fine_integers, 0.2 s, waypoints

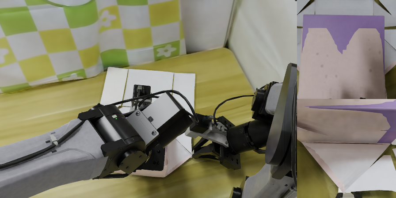R 181 -197 19, 24 69 -68, 94 -34 -1, 12. L 177 -63 113, 43 -17 -89, -35 -94 1, 29. Camera -125 0 726, 55 -15 -82, -26 -97 0
18094,-19737,1908,-20650,-14484,-8879,1204,17677,-6273,11311,29172,-5305,7169,2858

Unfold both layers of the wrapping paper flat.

18070,-19738,1899,-20653,-14485,-8862,0,16445,-5443,11033,29391,-5100,7247,2928
